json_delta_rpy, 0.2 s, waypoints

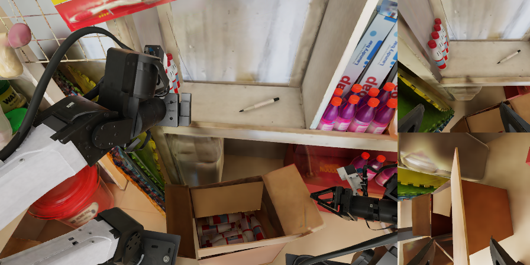R 248 -240 369, 31 81 -50, 14 -56 -82, 64. L 275 172 706, 84 0 -55, -1 -100 -1, 92. Camera -85 1 1038, 63 19 -75, 18 -98 -10

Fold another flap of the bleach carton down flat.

{"right": {"position": {"x": 8.1, "y": -3.0, "z": 9.7}, "rotation": {"roll": 1.1, "pitch": -4.9, "yaw": -0.6}, "grip": 0.70}, "left": {"position": {"x": 0.1, "y": 0.0, "z": 0.2}}}
